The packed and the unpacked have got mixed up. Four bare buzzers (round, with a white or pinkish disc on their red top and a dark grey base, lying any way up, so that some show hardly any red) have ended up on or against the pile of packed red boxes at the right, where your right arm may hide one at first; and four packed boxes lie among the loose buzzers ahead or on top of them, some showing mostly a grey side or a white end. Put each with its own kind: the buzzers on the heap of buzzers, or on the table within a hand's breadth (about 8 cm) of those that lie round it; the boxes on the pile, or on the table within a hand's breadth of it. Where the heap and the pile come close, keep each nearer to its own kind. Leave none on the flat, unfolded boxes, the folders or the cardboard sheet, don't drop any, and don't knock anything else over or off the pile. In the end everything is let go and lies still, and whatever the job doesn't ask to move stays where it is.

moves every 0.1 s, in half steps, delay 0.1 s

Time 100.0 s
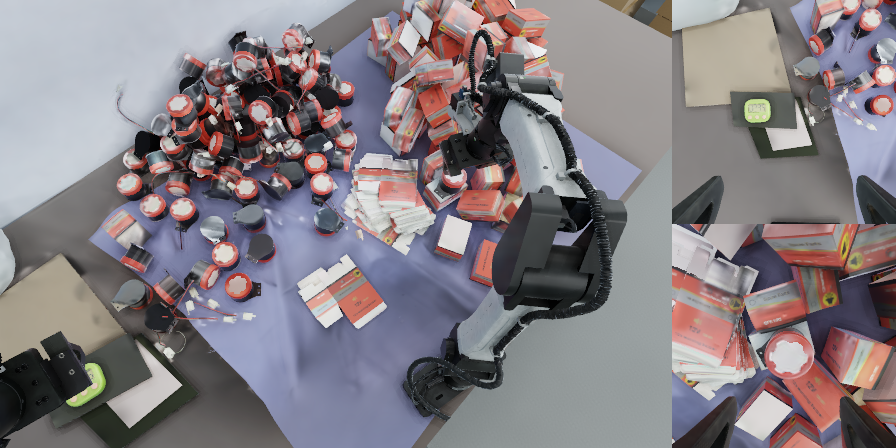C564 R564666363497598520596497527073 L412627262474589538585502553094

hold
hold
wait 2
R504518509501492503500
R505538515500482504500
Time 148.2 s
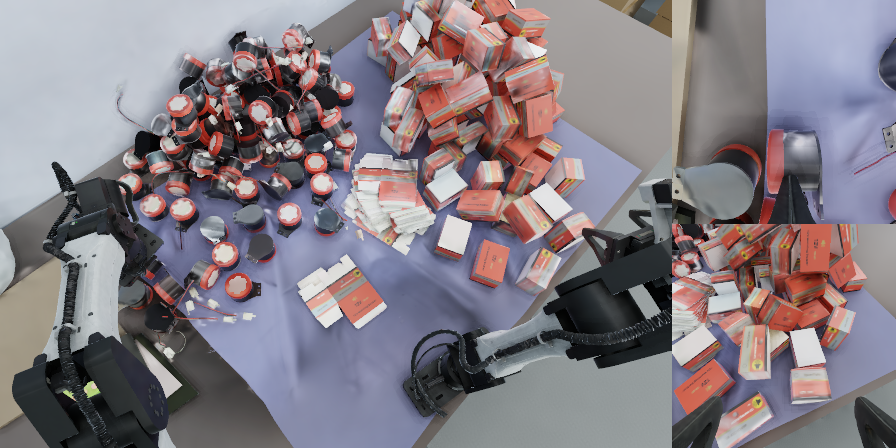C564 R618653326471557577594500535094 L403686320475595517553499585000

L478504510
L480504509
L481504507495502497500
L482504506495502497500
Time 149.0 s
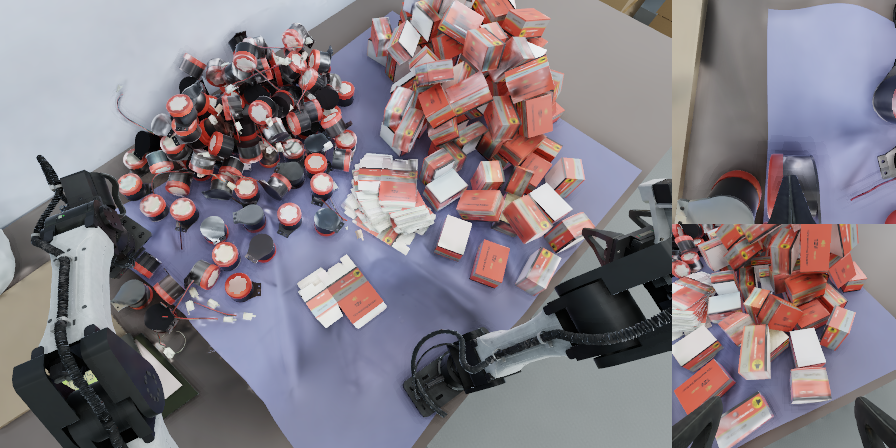C564 R618653326471557577594500535094 L397685323474595518552498585000

L486506503495502497500
L490508501495502497500
L491508499493502496500
L494508499493502496500
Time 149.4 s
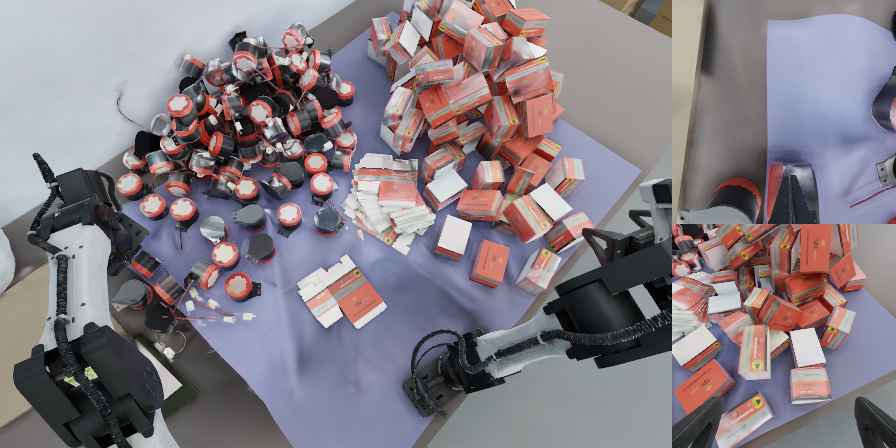C564 R618653326471557577594500535094 L395685324473595518552498585000

L493506500495502497500
L495508497495502497500
L495506497495502497500
L497506498495502497500
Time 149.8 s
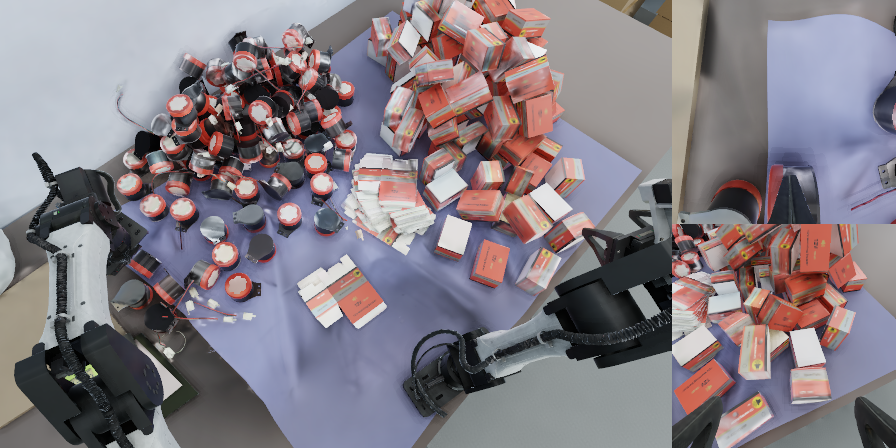C564 R618653326471557577594500535094 L395686325474595518552499585000

L497506498
L497506498
L498506496
L500504496
L502502497
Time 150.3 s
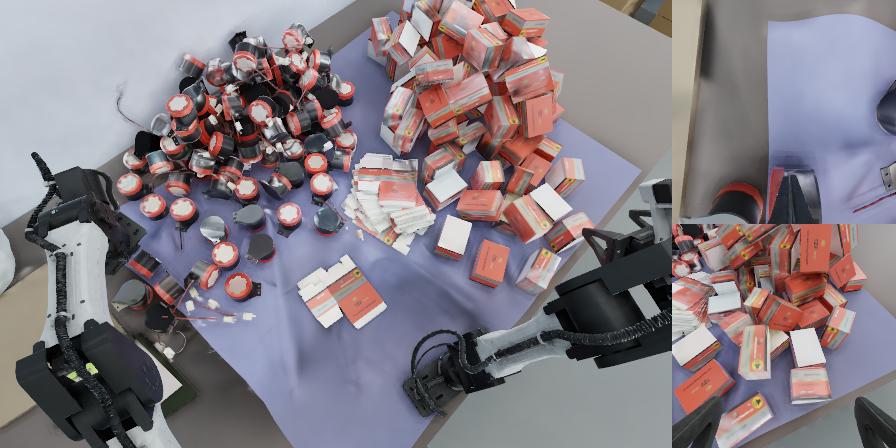C564 R618653326471557577594500535094 L394686325474595516553500585000

hold
hold
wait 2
L499488502
L499474502
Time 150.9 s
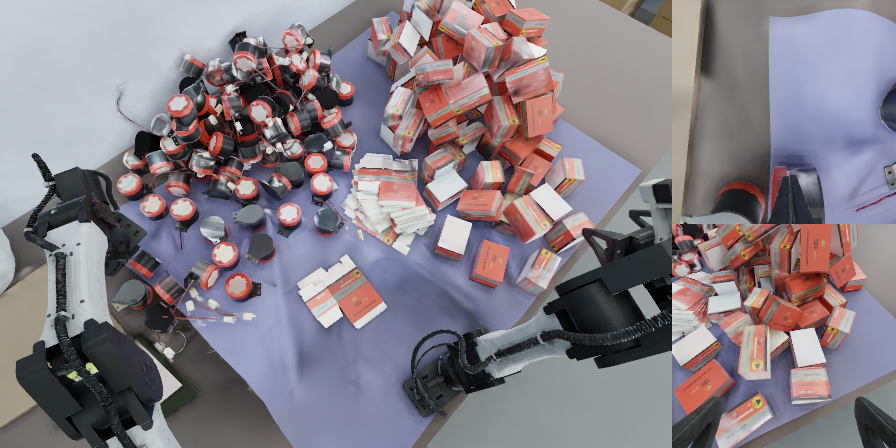C564 R618653326471557577594500535094 L395686324475596516553500585000

L503462499
L508458495499498502500
L522470483
L532476480
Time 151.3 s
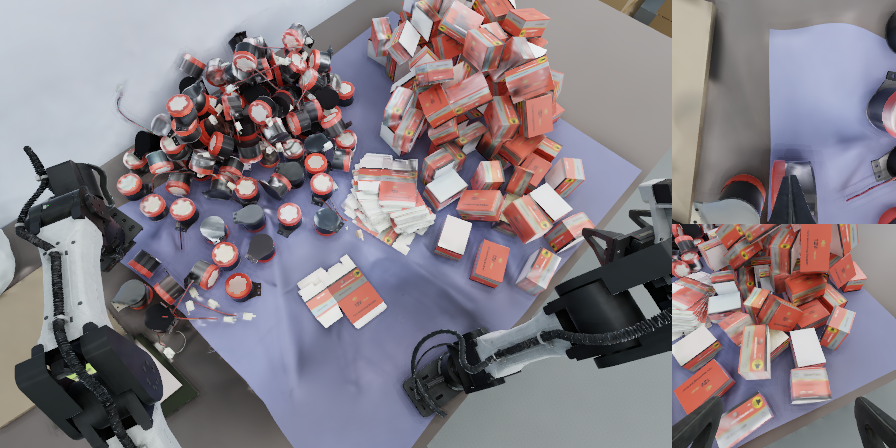C564 R618653326471557577594500535094 L394682325475595516553500585000

L535478477
L534466479
L531448491510498506500
L529440499512498507500
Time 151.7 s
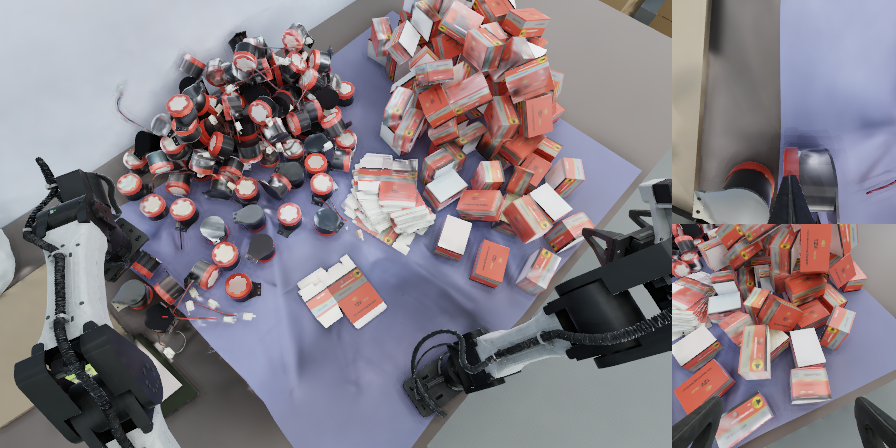C564 R618653326471557577594500535094 L398686320478597510553503585000

L526446500512498507500
L523452500512498507500
L523458498512498507500
L517456503514498508500
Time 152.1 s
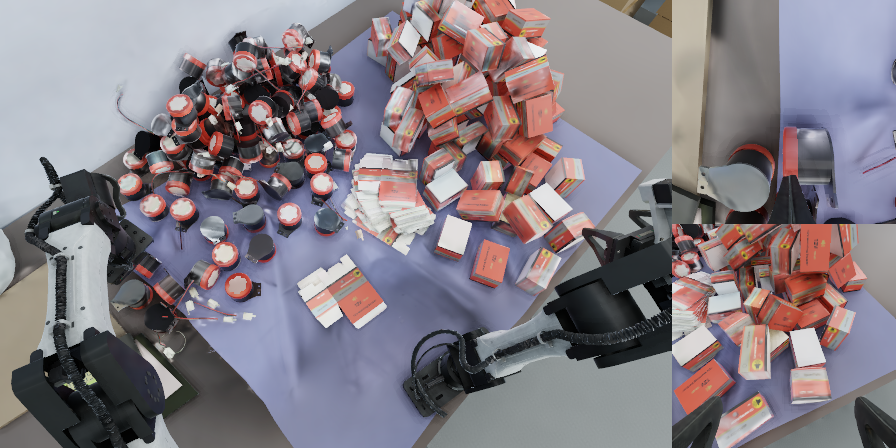C564 R618653326471557577594500535094 L401684318479597509554504584000

L510454511515496510500
L505454515515496510500
L505456515514496508500
L506456513514498508500
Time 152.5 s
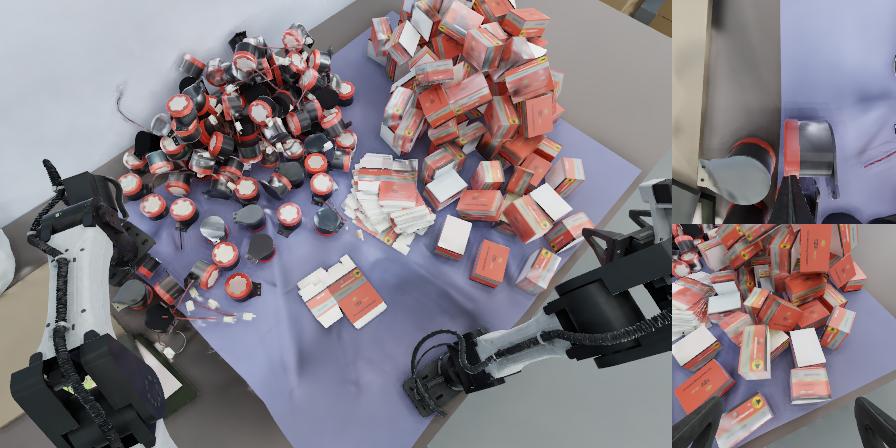C564 R618653326471557577594500535094 L402684317479597510553503585000

L506456513514498508500
L504460512512498507500
L500472507507498507500
L496490502
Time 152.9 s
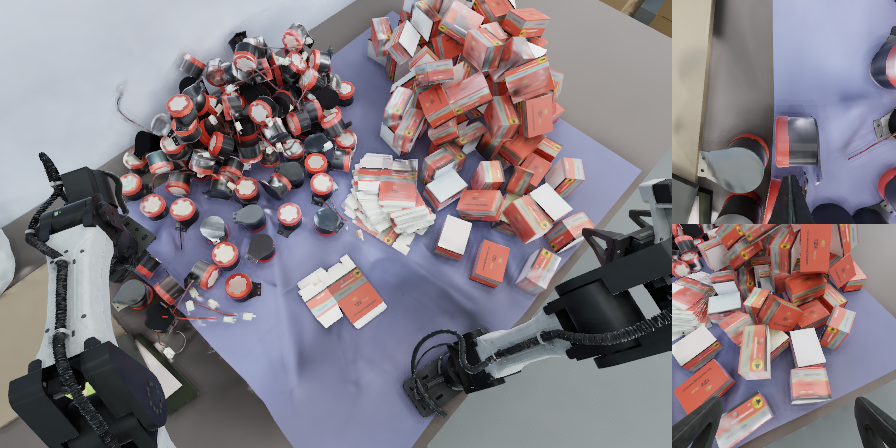C564 R618653326471557577594500535094 L403679319477596515553500585000

L495504497
L498508496
L499508497
L498506499
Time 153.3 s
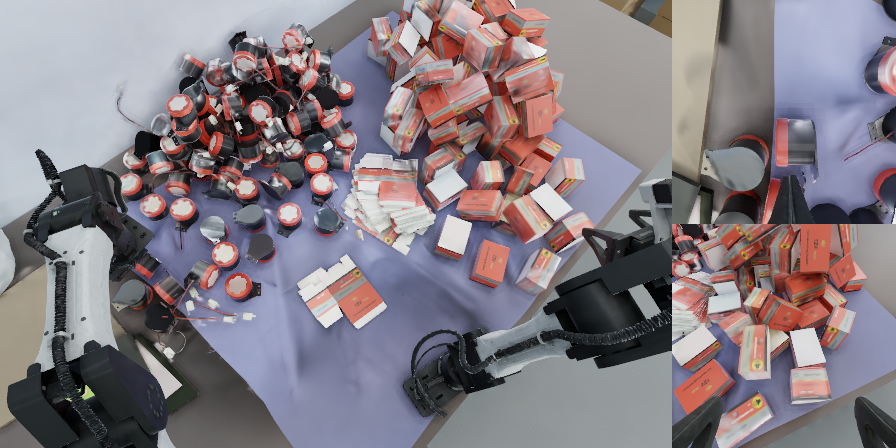C564 R618653326471557577594500535094 L403678319475596515552500585000

L500504500
L500504500
L500504500
L500504500
L500504500
L500504500
L500504500
L500504500
L500504500
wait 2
L500504500
L500504500
L506516499
L508528498
L509530496
L509530496
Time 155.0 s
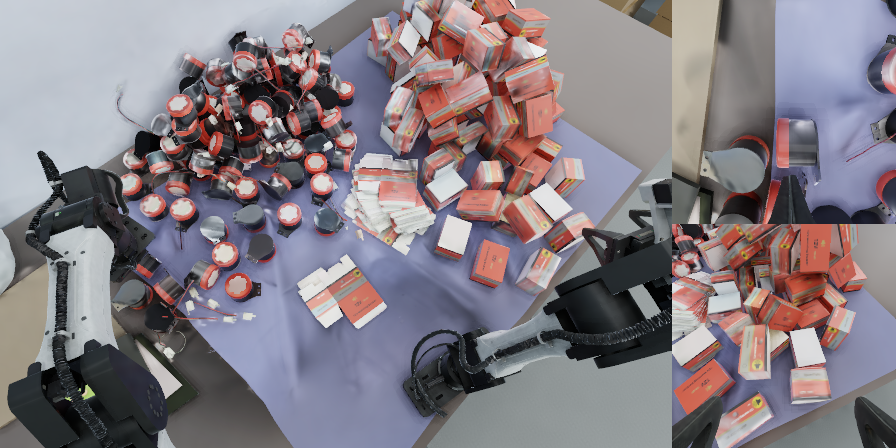C564 R618653326471557577594500535094 L403679318475596514552501585000

L508524503
L504516505
L504514505
L502512504
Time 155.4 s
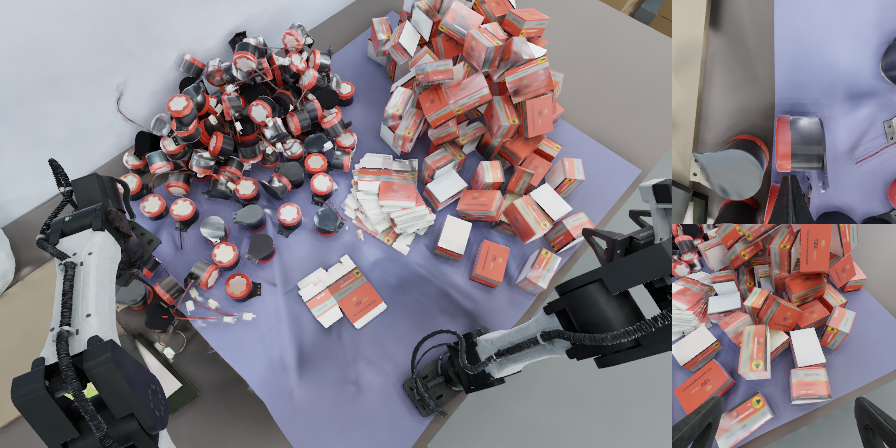C564 R618653326471557577594500535094 L404683318475596514553502585000

L503518502
L504518500
L503518502
L503518502
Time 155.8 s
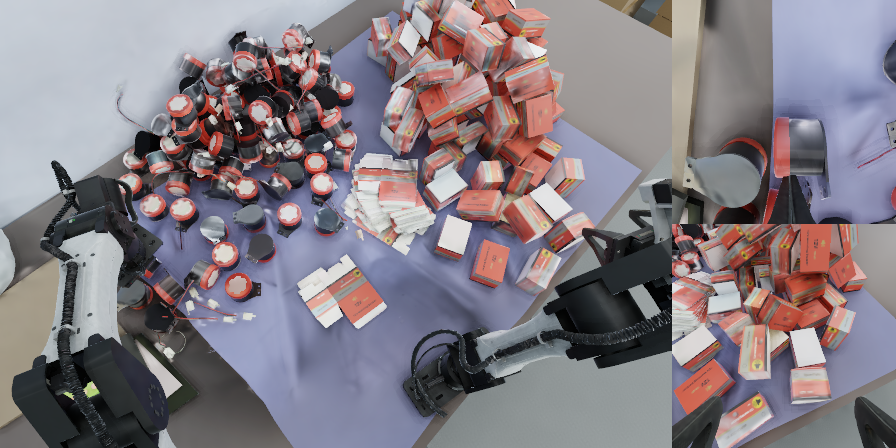C564 R618653326471557577594500535094 L404685318475596514553501585000

L503514502
L502512501
L503510499
L503508499
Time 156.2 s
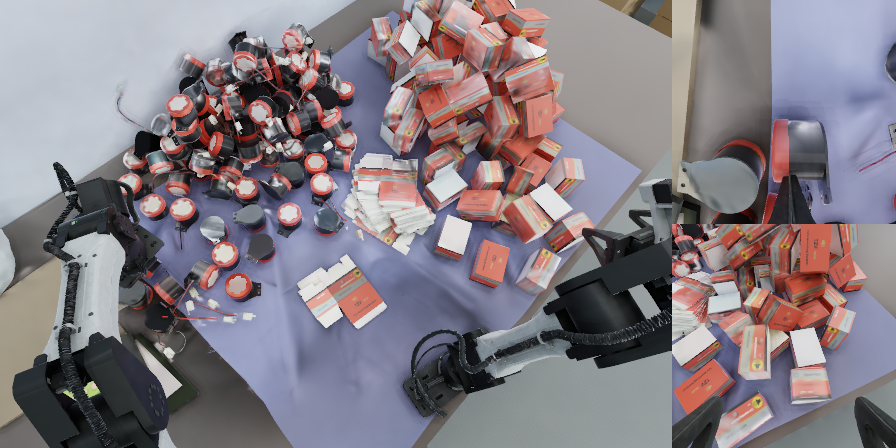C564 R618653326471557577594500535094 L404686318475596515553501585000

L503508499
L504508498
L503506499
hold
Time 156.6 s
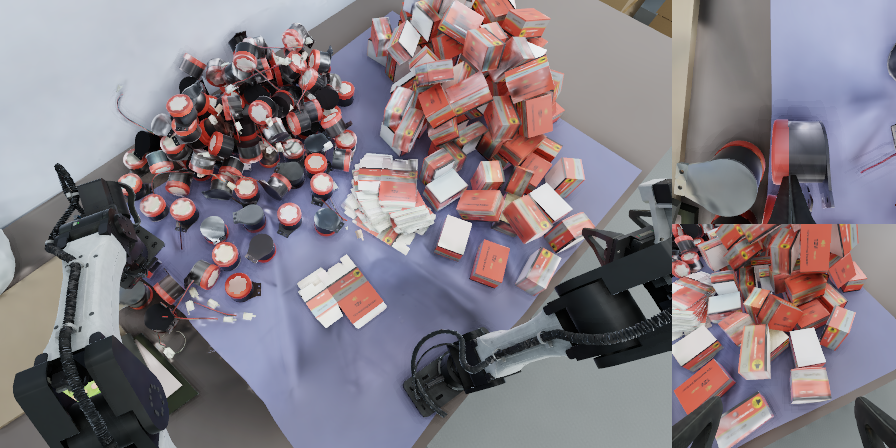C564 R618654326471557577594500535094 L404687318475596514553501585000

hold
hold
hold
hold
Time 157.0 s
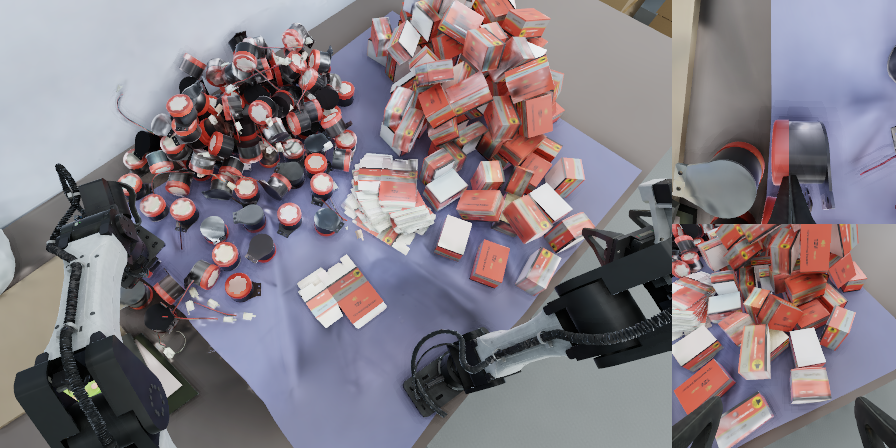C564 R618654326471557577594500535094 L404687318474595515552501585000

L500500500
L499500502
L495500504
L489498507
L485498509
L480498513
L476498516
L475500513
L478502510
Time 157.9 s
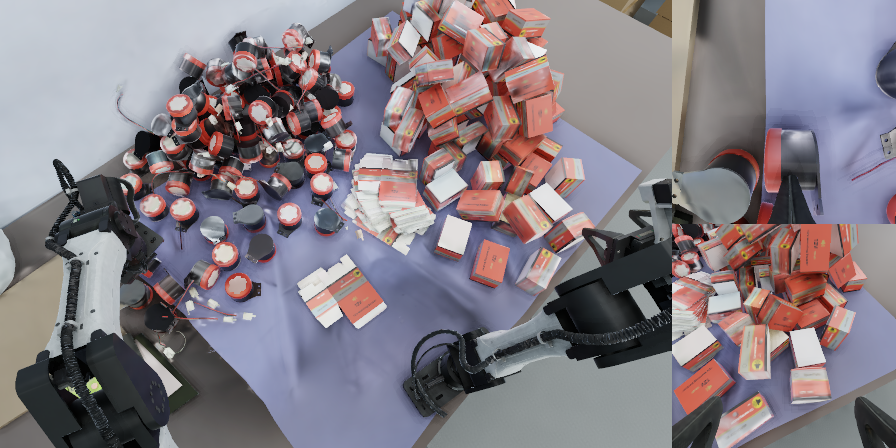C564 R618654326471557577594500535094 L403686321473595517552500585000

L476502504
L475504499496502495500
L476506497494502494500
L477506495494502494500
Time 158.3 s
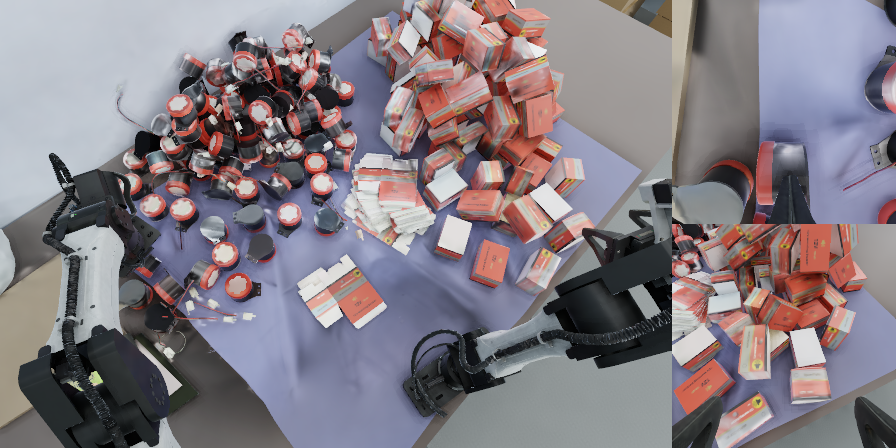C564 R618654326471557577594500535094 L401685324472594518552499585000

L480506497494502494500
L486506496494504494500
L487506494494502494500
L487506494496502495500
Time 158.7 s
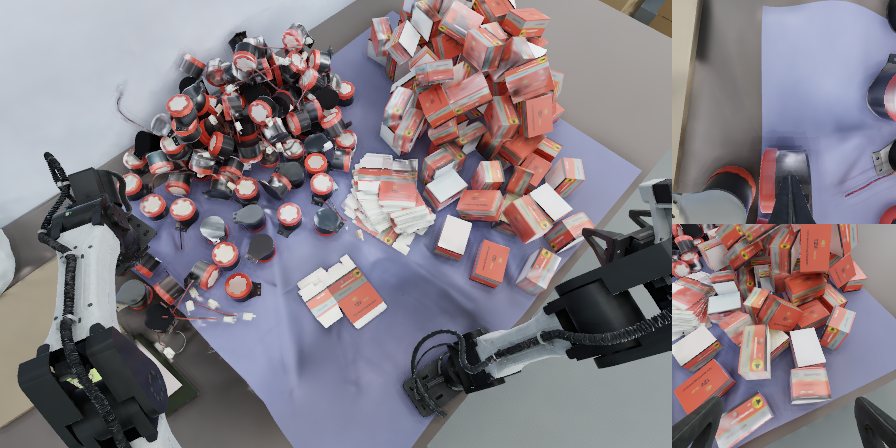C564 R618654326471557577594500535094 L399685324472594518552499585000

L488506493494502494500
L488506493494502494500
L488506493496502495500
L489504491496502495500
